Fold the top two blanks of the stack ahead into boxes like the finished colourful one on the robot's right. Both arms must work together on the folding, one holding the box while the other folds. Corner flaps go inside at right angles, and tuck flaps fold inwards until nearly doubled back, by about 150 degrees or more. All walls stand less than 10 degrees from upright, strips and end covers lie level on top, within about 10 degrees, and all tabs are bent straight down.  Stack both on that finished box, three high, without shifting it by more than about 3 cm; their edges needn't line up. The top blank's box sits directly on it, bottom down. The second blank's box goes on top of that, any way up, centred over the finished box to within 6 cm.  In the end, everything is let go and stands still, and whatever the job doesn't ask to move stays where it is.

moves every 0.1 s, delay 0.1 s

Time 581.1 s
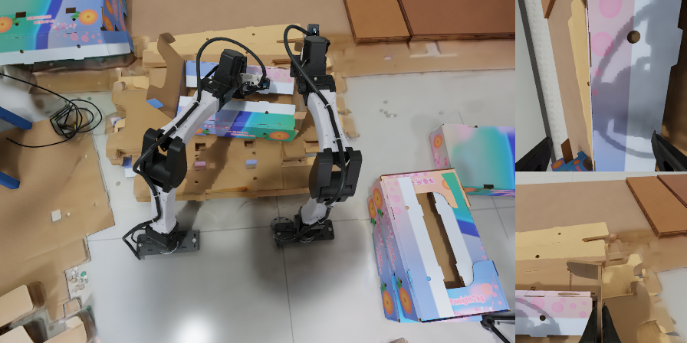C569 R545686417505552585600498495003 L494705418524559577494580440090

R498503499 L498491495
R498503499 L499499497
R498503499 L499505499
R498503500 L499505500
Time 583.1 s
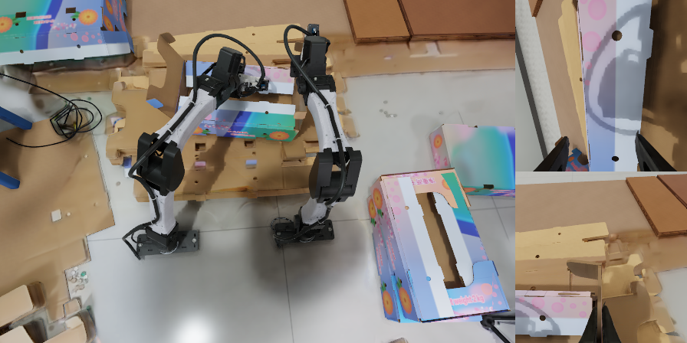C569 R545686417505552585600498495003 L492702411523567571493574433054

R498503499 L497498494485503493478
R498503499 L493506490482504493477
R498503499 L491509488481505492487
R498503499 L489510486481506491486
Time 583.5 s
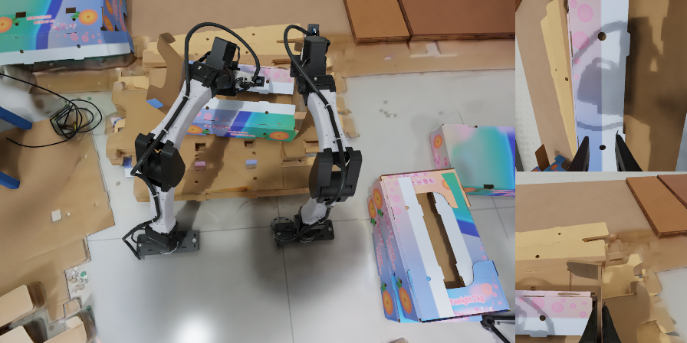C569 R545686417505552585600498495003 L489701406526578557494560420019

R498503499 L490510486482506491491
R498503499 L496507492488505492500
R498503499 L502511496490506493493
R498503499 L504515497489506494494
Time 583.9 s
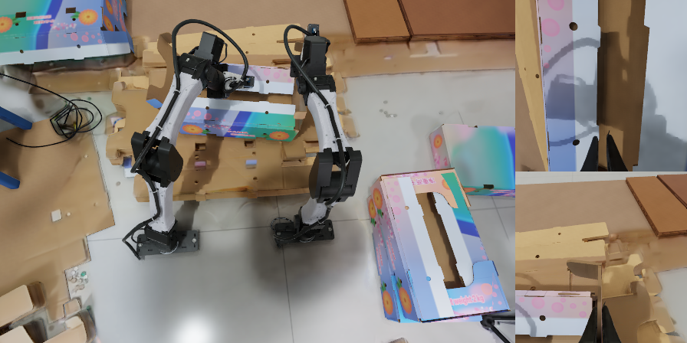C569 R545686417505552585600498495003 L484703400532586540496544410003

R498503499 L502518498489505495500
R498503499 L503516503493504496500
R498503499 L505512505496503496500
R498503499 L507509506498503497500
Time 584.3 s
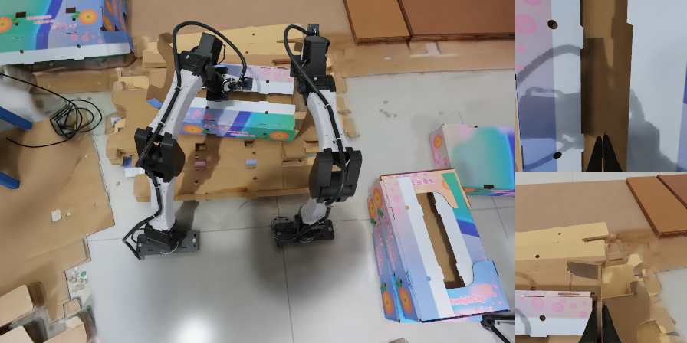C569 R545686417505552585600498495003 L484708398535589530495534406000

R498503499 L506509506498503498500
R498503499 L506510505497503498500
R498503499 L506511505497503498500
R498503499 L506510505498502498500
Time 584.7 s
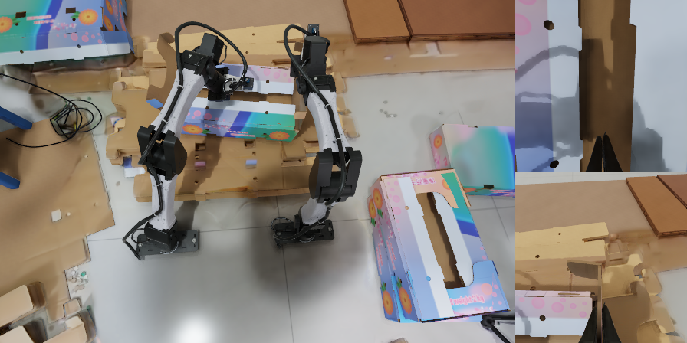C569 R545686417505552585600498495003 L485710399536589528495531405000

R498503499 L505507504499502498500
R498503499 L505505503499502498500
R498503499 L504504503499502498500
R498503499 L505504503500502498500
R498503499 L505504503500502498500
R498503499 L504504502499502498500
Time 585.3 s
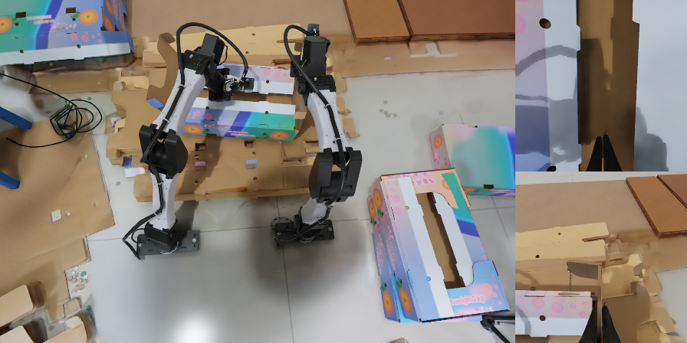C569 R545686417505552585600498495003 L485712400536589527495531405000

R498503499 L504504502
R498503499 L503503502
R498503499
R498503499 L500498500
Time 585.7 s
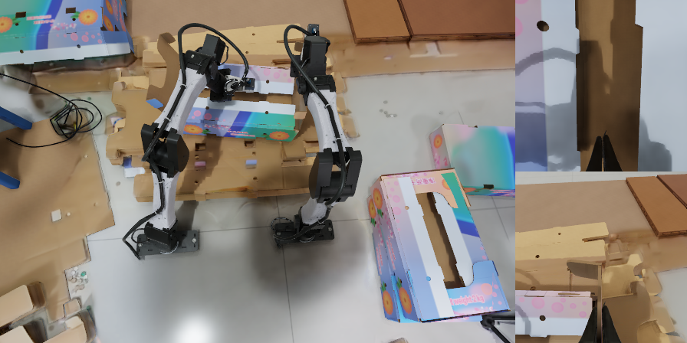C569 R545686417505552585600498495003 L487713400538589525495529405000

R498503499 L499498500
R498503499 L499498500
R498503499
R498503499
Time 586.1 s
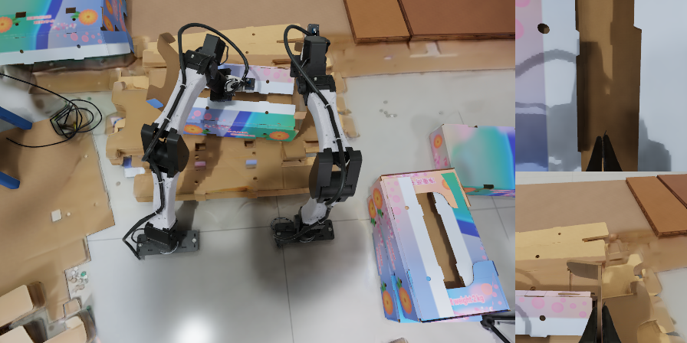C569 R545686417505552585600498495003 L487713400538589525494530405000

R498503499
R498503499
R498503499 L498499497
R498503499 L498499494
R498503499 L497499491
R498503499 L496497488
R498503499 L497488487503500500500
R498503499 L498480488506500499500
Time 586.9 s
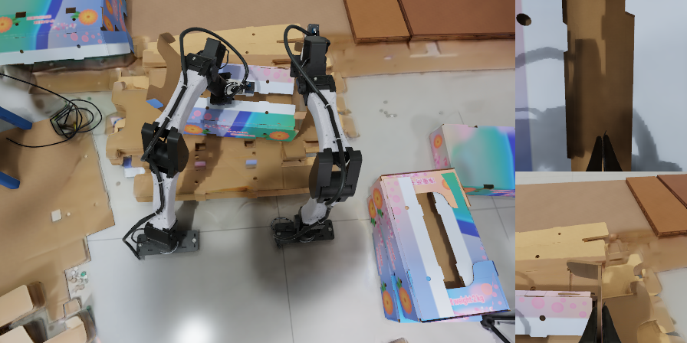C569 R545686417505552585600498495003 L486717399537590523494527404000

R498503499 L498478488506500499500
R498503499 L499480487505500500500
R498503499 L499483487505500500500
R498503499 L498484488505500500500
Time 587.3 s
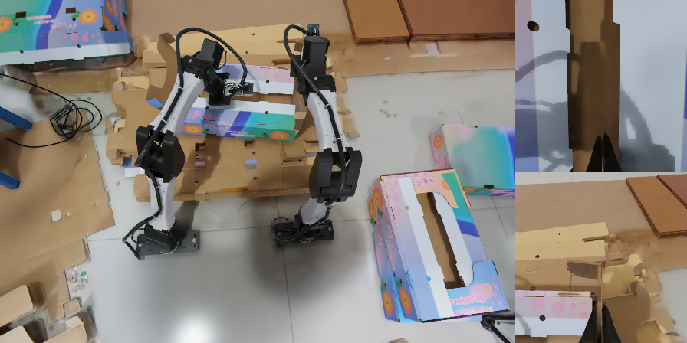C569 R545686417505552585600498495003 L486713397538589526494530405000

R498503499 L498484486505500500500
R498503500 L498483485506500500500
R498503499 L499482483506500501500
R498503499 L499482482506500501500
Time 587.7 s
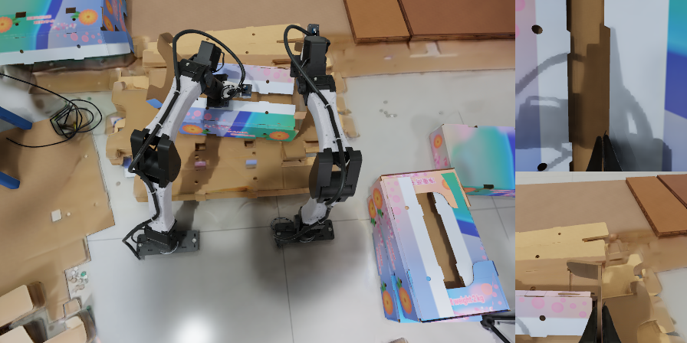C569 R545686417505552585600498495003 L485711394539587529494534406000

R498503499 L500484481506500501500
R498503499 L500486481506500501500
R498503499 L500487480506499501500
R498503499 L500488479505499500500
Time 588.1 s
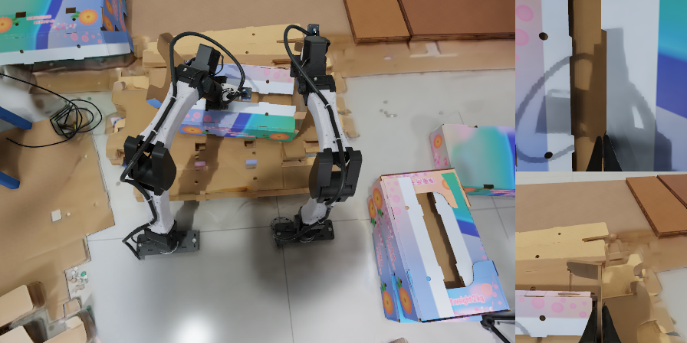C569 R545686417505552585600498495003 L485708391539586534494540408000

R498503499 L500489479504499500500
R498503499 L499490479504499500500
R498503499 L499492479504499500500
R498503499 L499492478504499500500
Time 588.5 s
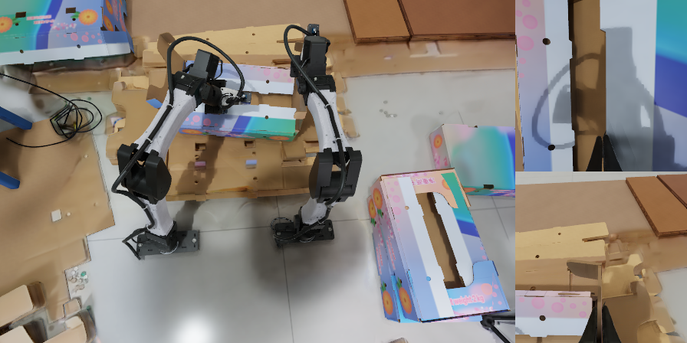C569 R545686417505552585600498495003 L484705387539584538493544411000

R498503499 L499492474506499500500
R498503499 L499492470507498500500
R498503499 L499493465507498500500
R498503499 L498495465507498500500
